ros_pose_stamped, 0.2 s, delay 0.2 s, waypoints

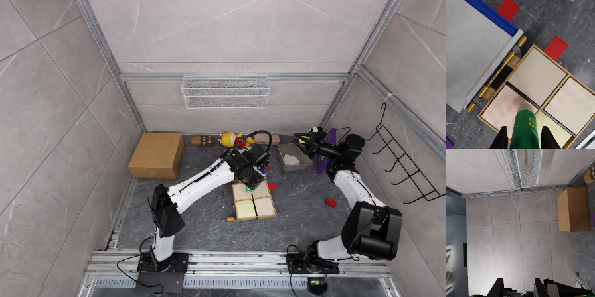R 388 -238 355, 48 88 4, -7 9 -99, 27. L 270 -61 222, 29 -30 -91, -71 -70 0, 29. Camera -122 54 892, 65 1 -76, 1 -100 0
right_pose: {position: {x: 0.3883, y: -0.2375, z: 0.3554}, orientation: {x: -0.661, y: 0.203, z: -0.142, w: 0.708}}
right_gripper: {position: 0.0269}
left_pose: {position: {x: 0.2699, y: -0.0606, z: 0.2223}, orientation: {x: 0.900, y: -0.379, z: 0.198, w: 0.082}}
left_gripper: {position: 0.0292}

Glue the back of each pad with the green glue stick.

right_pose: {position: {x: 0.3885, y: -0.2376, z: 0.3550}, orientation: {x: -0.662, y: 0.203, z: -0.140, w: 0.708}}
right_gripper: {position: 0.0000}
left_pose: {position: {x: 0.2792, y: -0.0881, z: 0.2849}, orientation: {x: 0.912, y: -0.094, z: 0.348, w: 0.195}}
left_gripper: {position: 0.0000}
